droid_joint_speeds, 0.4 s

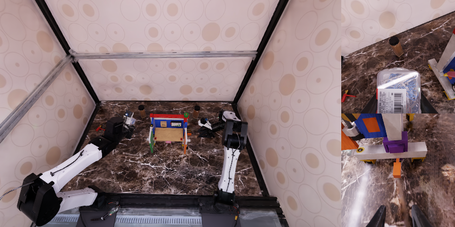R joints -11 141 107 -77 -53 -108, 417 -253 34, -5 82 -57, 99 -2 -11, 36. L joints -26 71 48 -10 -16 8, 363 181 208, 85 -11 -51, -27 -93 -25, 49. Camera -121 -72 885, 64 2 -77, 2 -100 -1

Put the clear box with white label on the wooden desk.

[0.00, 0.00, 0.00, 0.00, 0.00, 0.00, 0.63, -0.50, 0.14, 0.46, -0.68, -0.50, -0.50, 0.95]
